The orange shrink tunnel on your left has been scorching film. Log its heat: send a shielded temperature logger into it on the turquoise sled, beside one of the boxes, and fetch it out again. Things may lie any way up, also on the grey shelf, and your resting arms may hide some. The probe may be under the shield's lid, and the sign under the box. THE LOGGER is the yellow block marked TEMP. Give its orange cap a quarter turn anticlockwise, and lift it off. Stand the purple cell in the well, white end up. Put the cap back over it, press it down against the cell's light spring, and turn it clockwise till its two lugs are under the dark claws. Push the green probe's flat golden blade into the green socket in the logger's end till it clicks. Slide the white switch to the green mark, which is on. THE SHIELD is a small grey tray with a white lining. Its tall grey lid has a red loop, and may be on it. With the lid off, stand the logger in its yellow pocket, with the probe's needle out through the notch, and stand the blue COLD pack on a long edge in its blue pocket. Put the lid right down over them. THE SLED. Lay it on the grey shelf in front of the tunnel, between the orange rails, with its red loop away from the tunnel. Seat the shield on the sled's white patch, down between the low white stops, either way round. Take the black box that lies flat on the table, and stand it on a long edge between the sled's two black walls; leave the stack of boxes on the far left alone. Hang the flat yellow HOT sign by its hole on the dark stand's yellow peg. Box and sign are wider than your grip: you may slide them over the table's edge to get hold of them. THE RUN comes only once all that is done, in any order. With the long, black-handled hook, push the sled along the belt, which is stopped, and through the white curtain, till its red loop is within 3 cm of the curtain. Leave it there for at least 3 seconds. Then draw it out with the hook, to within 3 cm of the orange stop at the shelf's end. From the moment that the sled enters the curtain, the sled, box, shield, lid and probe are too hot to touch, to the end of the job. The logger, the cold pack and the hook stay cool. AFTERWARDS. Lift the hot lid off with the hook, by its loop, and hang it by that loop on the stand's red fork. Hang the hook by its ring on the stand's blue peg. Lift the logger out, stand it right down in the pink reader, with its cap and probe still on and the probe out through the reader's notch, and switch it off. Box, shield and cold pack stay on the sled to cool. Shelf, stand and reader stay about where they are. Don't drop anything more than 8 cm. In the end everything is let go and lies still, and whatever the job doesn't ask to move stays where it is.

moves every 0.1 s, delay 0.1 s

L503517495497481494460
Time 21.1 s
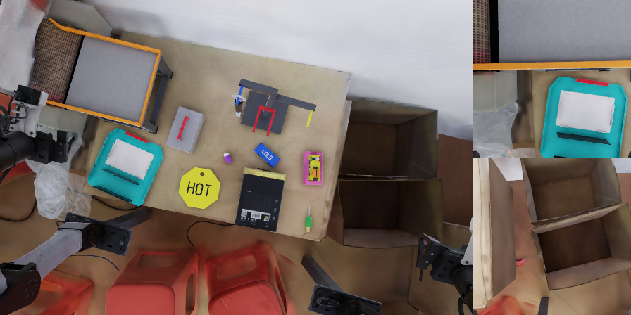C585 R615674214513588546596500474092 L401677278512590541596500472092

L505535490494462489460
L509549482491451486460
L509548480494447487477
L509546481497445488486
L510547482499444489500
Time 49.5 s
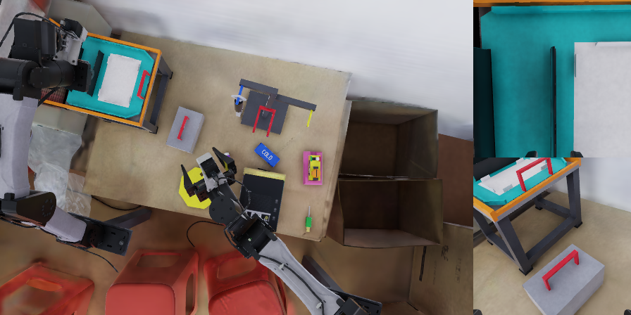C585 R479701263450538578586516548087 L410695317507594533597502474021

R535513479470501480500
R540517480469498479500
R542526478467496477500
R545544477464492474500
R546561475461489471500
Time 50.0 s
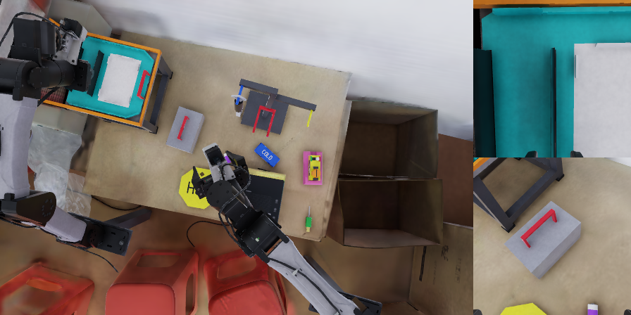C585 R488699261460565564589513543087 L410695317507594533597502474021

R550575475461486468500
R554577475462484467500
R548569480468485472500
R540560487474487478500
R529545484481490485500
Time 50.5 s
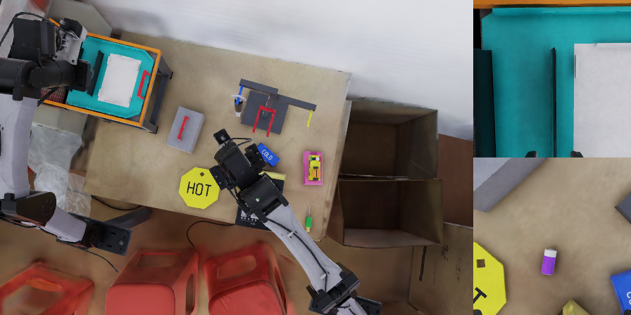C585 R501720263478591534586502551087 L410695317507594533597502474021

R520533482486493490500
R516525477488495493500
R514526476489496493500
R513521479490497494500
R509509485493498497500
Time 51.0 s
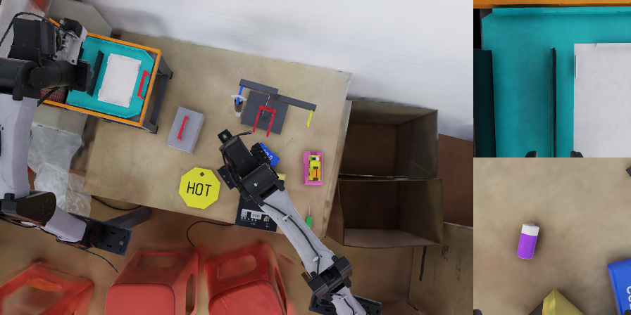C585 R506732261486597522583499555087 L410695317507594533597502474021

R507502489495498498500
R507502489495498498500
R507502489495498498500
R507502489495498498500
R507502489495499498500
R507501490496499498500
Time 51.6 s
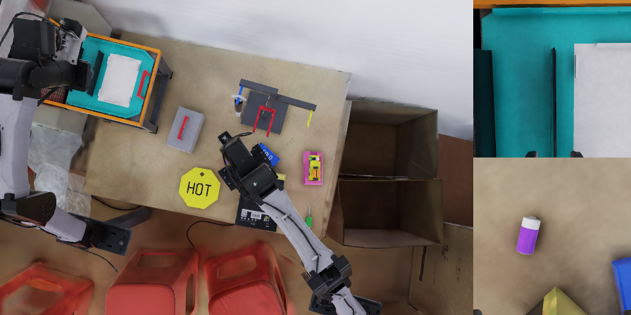C585 R506733260486597520582500557087 L410695317507594533597502474021

R506499493497500499500
R505497495
R503494498
R501493499
R500493500
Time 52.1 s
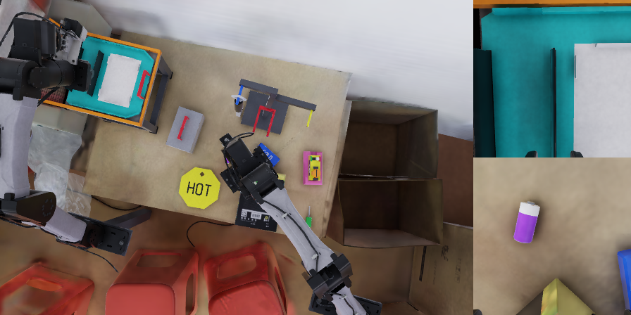C585 R508735258488598517582501557087 L410695317507594533597502474021

R499494500
R499497500
hold
hold
hold
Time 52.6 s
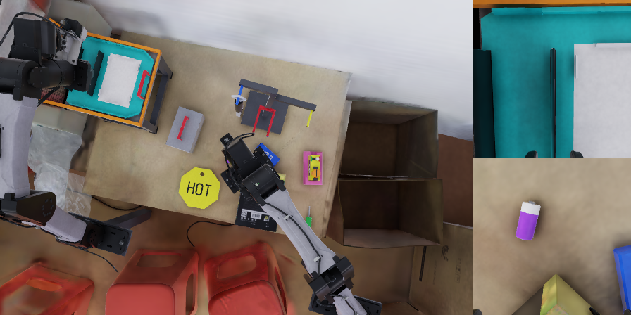C585 R508733258487598517582501557087 L410695317507594533597502474021

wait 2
R498510503502500501500
R497518505503500502500
R496525506503500502500
R493525510505500503500
R493525511506500503500
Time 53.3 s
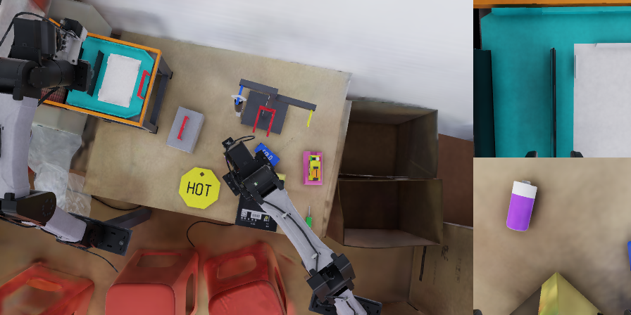C585 R509741256490598514582501557087 L410695317507594533597502474021

R494527510505500503500
R496516506505501503500
R497505504506501504500
R498500494505501503500
R499499485503501502500
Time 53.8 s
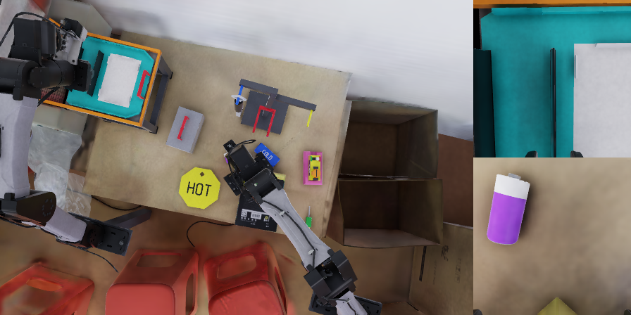C585 R510748255488598517582500557087 L410695317507594533597502474021

R499501479
R499501477
R497503475
R497504473
R498506472499500498500
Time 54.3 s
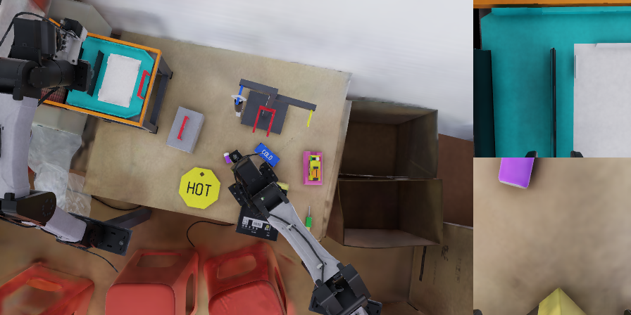C585 R512747248486597519583501556087 L410695317507594533597502474021

R500507471498500497500
R499508478498500497500
R499508485498500498500
R500502489496500496500
R502497489494501494500
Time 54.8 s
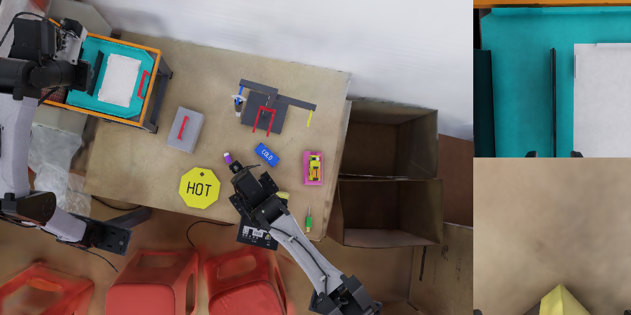C585 R513746241486597519582501557087 L410695317507594533597502474021

R501480490494501494500
R499465494495500495500
R493455502499500499500
R490450507502500501500
R492466504
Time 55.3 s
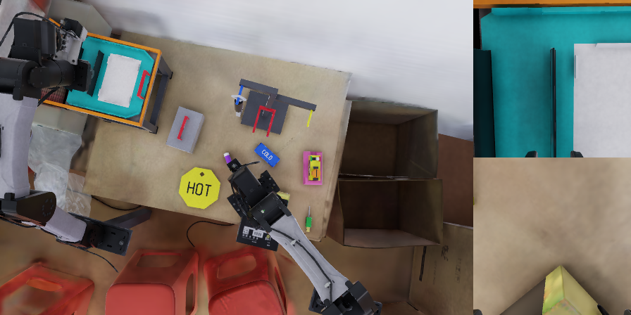C585 R512735242488598516582501557087 L410695317507594533597502474021

R495481500
R499495495
R499498496
R497497498
R495497500
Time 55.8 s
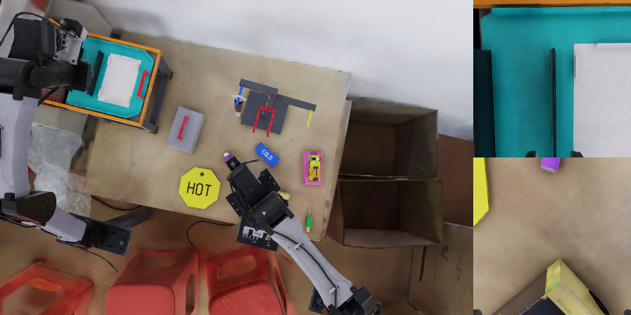C585 R512729242488598516582501557087 L410695317507594533597502474021

R495498501
R497500502
R500502501
R501502502
R500502501
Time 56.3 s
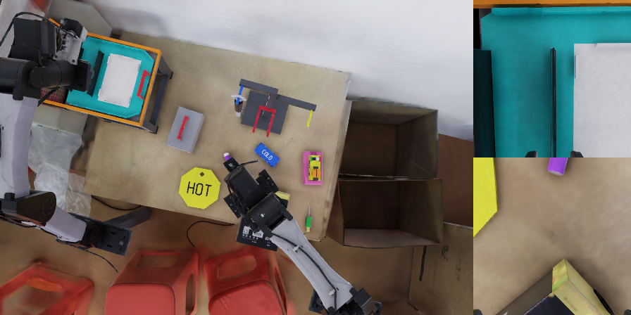C585 R510728242487598517582501557087 L410695317507594533597502474021

R500502501
R500503501
R501503501
R500503501
R500503501
R500503501
R500503501 L497490497499497501500
R500503500 L493481495498493502500
R500503500 L520469497504493501540
R500502500 L546466496509494500540
R501503500 L568472486513495498540
R501502500 L579476478517496496532
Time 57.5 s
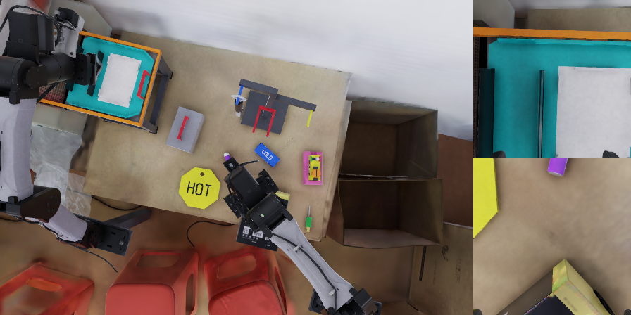C585 R510728242487598517582501557087 L418686319509591540597501477065

R501502500 L571479468522494492523
R501502500 L563470465530492487507
L556472462534492482500
L555478462534493479500
L549498461528497479500
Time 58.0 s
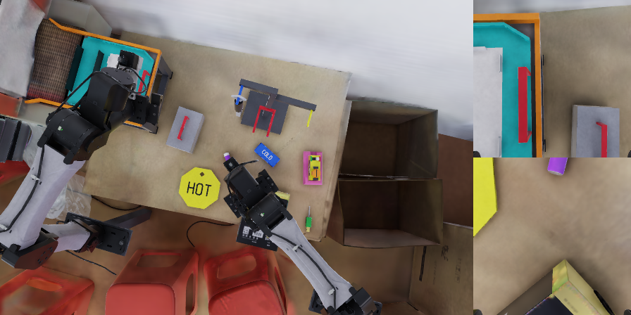C585 R510728242487598517582501557087 L449688299518582554596498471091

L545512461522500480500
L529531463511503488500
L517542465504506495500
L505538484500503499500
L499534498497501501500
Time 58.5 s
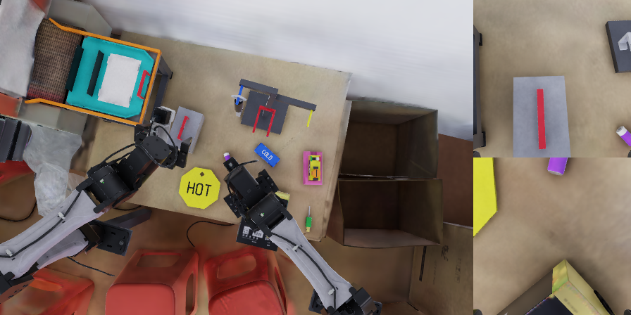C585 R510728242487598517582501557087 L462706278530577557592493461091

L501519505
L502519506
L501520502
L501519502
L499520501502499499500
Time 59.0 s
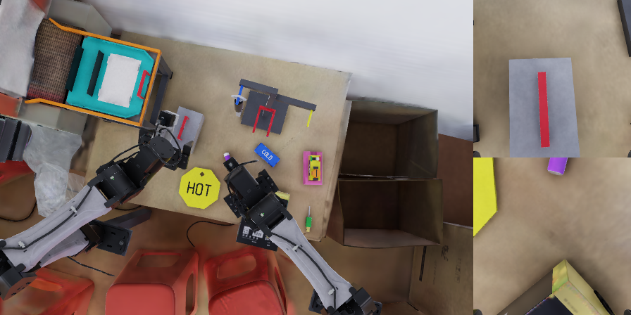C585 R510728242487598517582501557087 L462715278529579554592493461091

L497523500501499500500
L498517500
L499509501
L500503502503500499500
L500501501503500499500
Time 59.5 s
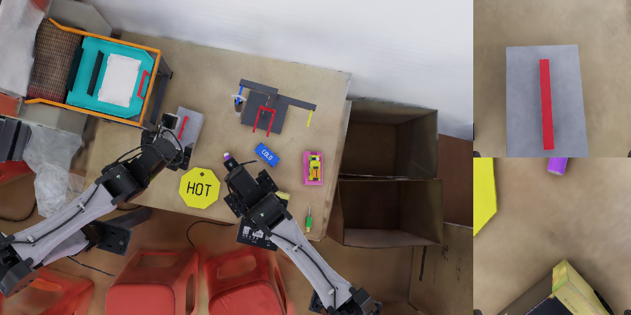C585 R510728242487598517582501557087 L461721278528580553592494461091

L499502501
L499502500
hold
hold
L500497501
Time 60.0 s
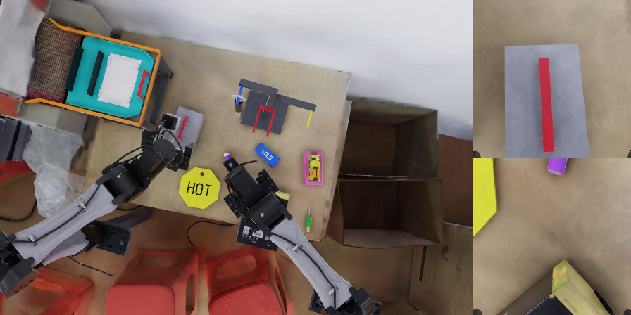C585 R510728242487598517582501557087 L461722278528580553592493461091

L500497501
L499497500
L499498500
L499498500
L499497500
L499497501
L498497501
L500502505500499501500
L503507508499499501500
L504513511498498503500
L505519515497498504500
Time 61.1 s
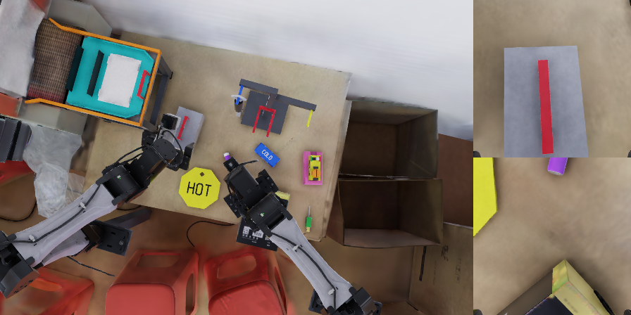C585 R510728242487598517582501557087 L462723278529579554592493461091

L505523517496497505500
L506521519496497505500
L508518519497497504500
L508516518497497503500
L505515516497498503500
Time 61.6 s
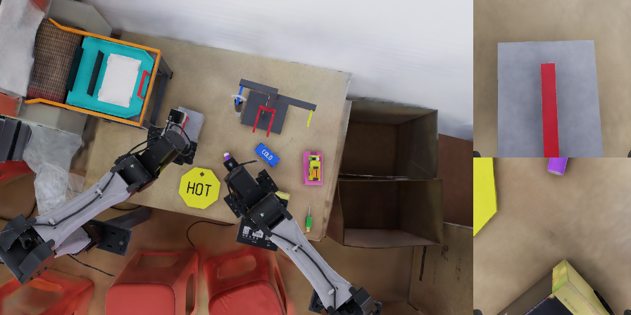C585 R510728242487598517582501557087 L463731281522584550593497463091

L504513514498498503500
L504511513498498502500
L505511512498498502500
L505510512498498502500
L504511512498498502500
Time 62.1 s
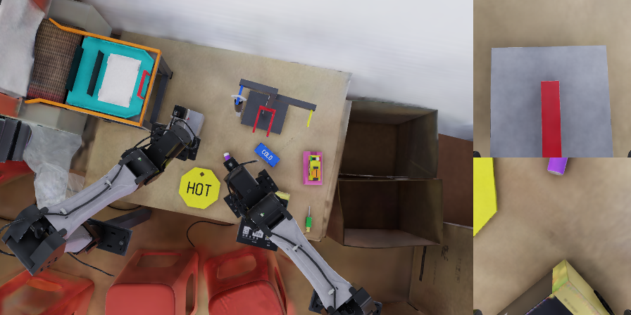C585 R510728242487598517582501557087 L463735284519586548593499464091

L504511511498498502500
L503510510498498502500
L503508509
L502506508
L502505507
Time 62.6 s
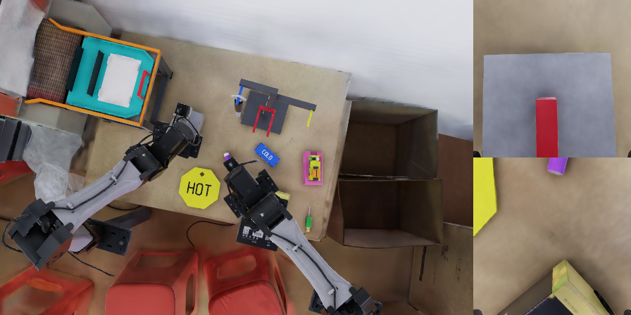C585 R510728242487598517582501557087 L464737285518586547593500464091

L502506507
L500505505
L499504502
L499502501
hold
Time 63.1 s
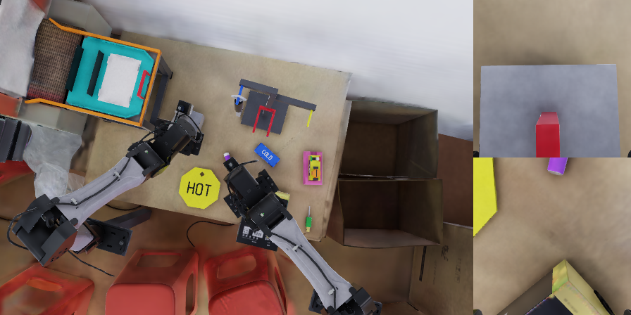C585 R510728242487598517582501557087 L465738287517587547594500465091

hold
L498502498
L498501498
L498501499
L498501499
L498501499
L498501498
L498501499
L498501499499500501460
L499501499500500501460
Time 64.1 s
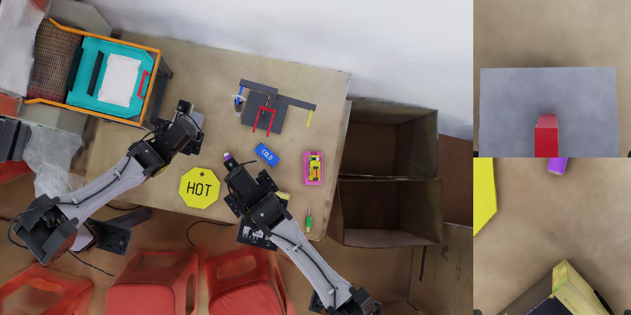C585 R510728242487598517582501557087 L465738287517587547594500466083

L500501499500500500460
L500500499500500500460
L500501499500500500460
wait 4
L498488496498501502490
L495475492497502503490
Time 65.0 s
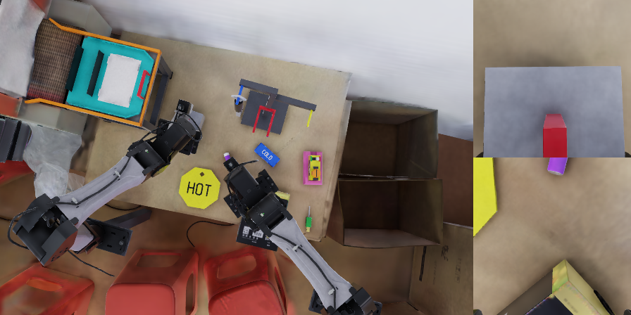C585 R510728242487598517582501557087 L464738287517587547594500466076

L502466507497502502490
L511460523499502500490
L517462536502502498490
L517476539501503498490
L512491531499504500490
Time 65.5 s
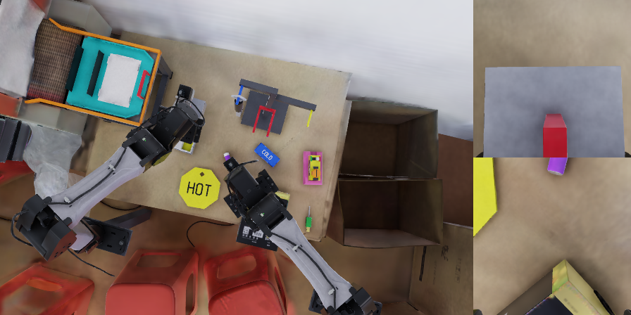C585 R510728242487598517582501557087 L468725296516586549595501467076

L512498531499504500490
L515496535500504498490
L517495536502504496490
L515500538502503495490
L513504537502502495490
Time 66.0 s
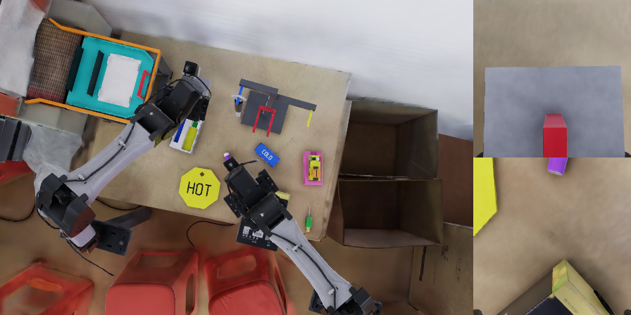C585 R510728242487598517582501557087 L472725310515586550595502469076

L513505536503502495490
L512507524502503496490
L511508513502504496490
L512507508503505495490
L513506507503505494490
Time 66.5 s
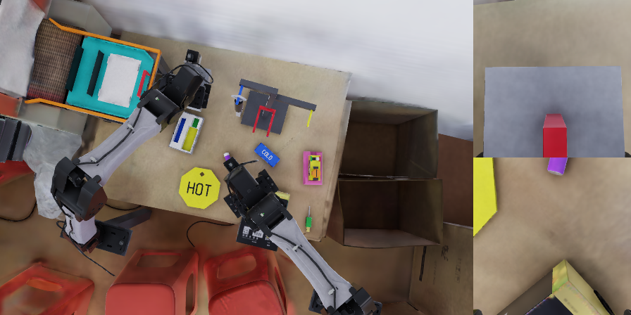C585 R510728242487598517582501557087 L472731319513586549596502471076

L512508506503504495490
L510511503501504496490
L508512503501504497490
L508513501500504497490
L507513501500504497490
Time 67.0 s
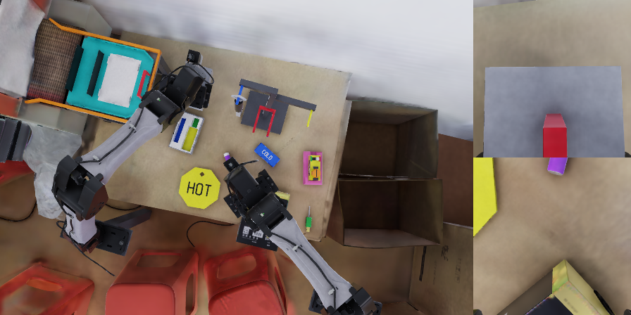C585 R510728242487598517582501557087 L472733320514585550596502471076

L507512501500504497490
L508510501500504497490
L508507502501504497490
L509505502501504496490
L509504502501504496490
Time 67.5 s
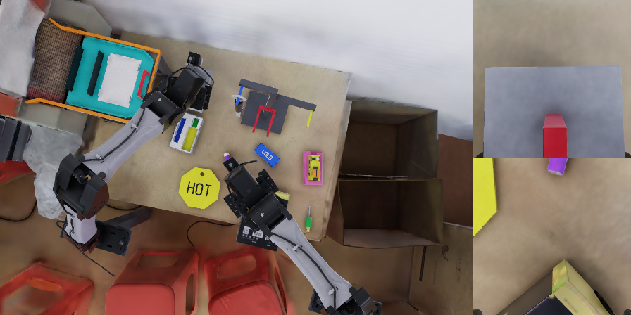C585 R510728242487598517582501557087 L472736319513586549596502471076

L509503502501504496490
L509503502501504496490
L507503502501504497490
L505502502500503498490
L503501501
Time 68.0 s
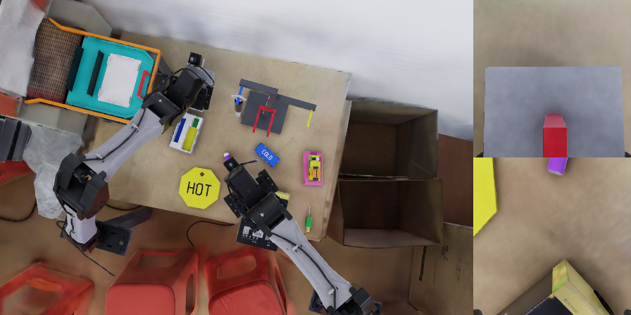C585 R510728242487598517582501557087 L473737319516585550595501468076

hold
L500498501
L499498502
L499498501
L499498501
L500498501
L500498501
L500498501
L500498501
L500498500
L501505501
L502511502498500501490
L502514501
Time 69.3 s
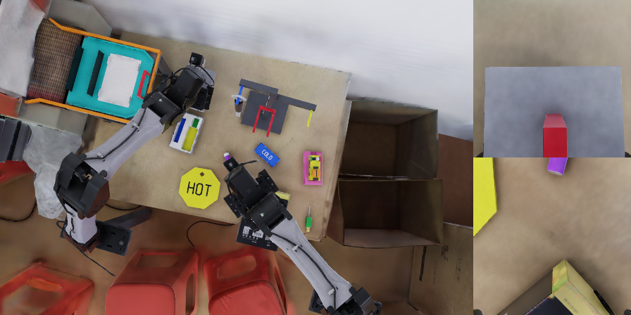C585 R510728242487598517582501557087 L474738319517585549594500467076

L502513501
L501506501
hold
L501499502500500500517
L501499502500500500517
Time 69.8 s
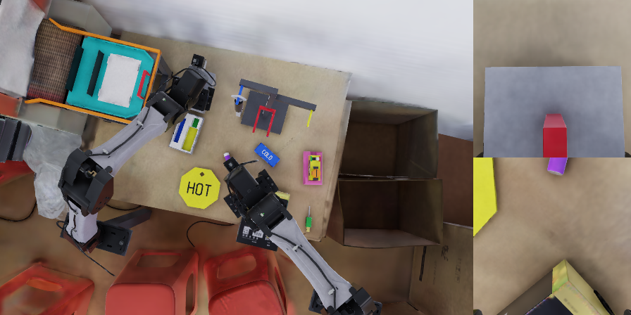C585 R510728242487598517582501557087 L474742319516587547594501467076

L501499502500500499516
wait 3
L501501499
hold
L498487489501501500500
L495472479502501499500
L492458471504502497500
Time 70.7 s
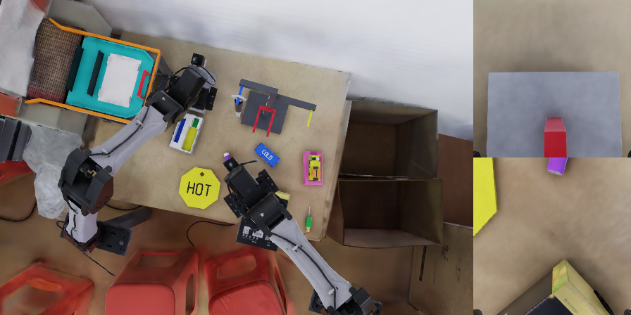C585 R510728242487598517582501557087 L473742319516587547594500467091

L490439469507502495500
L497442478508502494500
L501457486506502495500
L501480490503501498500
L499495490
